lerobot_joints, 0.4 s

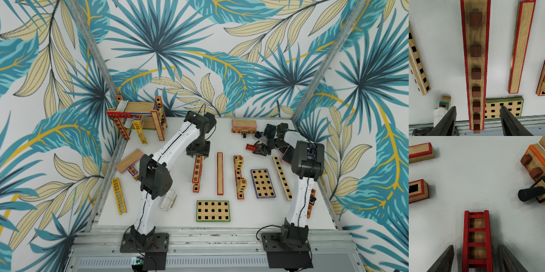R joints -9 135 101 -46 -45 -77, 489 -264 20, 22 69 -69, 95 -32 -2, 56. L joints -35 121 125 -93 -1 -28, 334 78 177, 1 0 -100, -11 -99 0, 53. Camera -114 65 896, 62 -2 -78, -1 -100 2
{"right_j1.pos": -9.2, "right_j2.pos": 135.2, "right_j3.pos": 101.4, "right_j4.pos": -46.2, "right_j5.pos": -45.2, "right_j6.pos": -76.8, "right_grip.pos": 60, "left_j1.pos": -34.8, "left_j2.pos": 121.4, "left_j3.pos": 125.2, "left_j4.pos": -92.7, "left_j5.pos": -0.6, "left_j6.pos": -28.0, "left_grip.pos": 57}

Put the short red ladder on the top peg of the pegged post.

{"right_j1.pos": -8.5, "right_j2.pos": 135.2, "right_j3.pos": 101.4, "right_j4.pos": -45.1, "right_j5.pos": -43.6, "right_j6.pos": -76.2, "right_grip.pos": 17, "left_j1.pos": -34.8, "left_j2.pos": 121.4, "left_j3.pos": 125.2, "left_j4.pos": -92.7, "left_j5.pos": -0.6, "left_j6.pos": -28.0, "left_grip.pos": 57}
